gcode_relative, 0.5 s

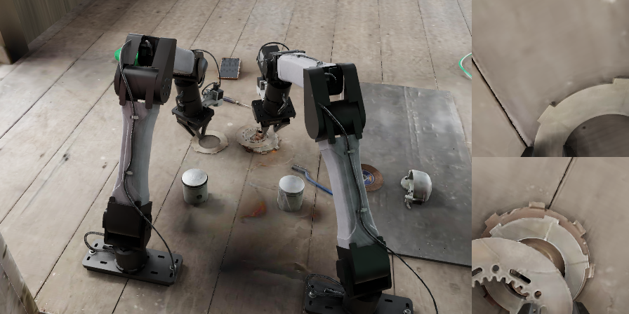R 462 22 47, 26 13 -96, 45 -90 0, 30. L 448 221 5, 15 -7 -99, -42 -91 0, 21. Camera -506 -101 787, 74 16 -66, 22 -98 0

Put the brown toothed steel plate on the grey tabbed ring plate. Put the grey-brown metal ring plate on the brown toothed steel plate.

T1 G91 G1 X10.9 Y-3.4 Z-5.9 A0.0 B-0.2 C-1.9 S18.6
T2 G91 G1 X0.0 Y0.0 Z0.0 A0.0 B0.0 C0.0 S13.2
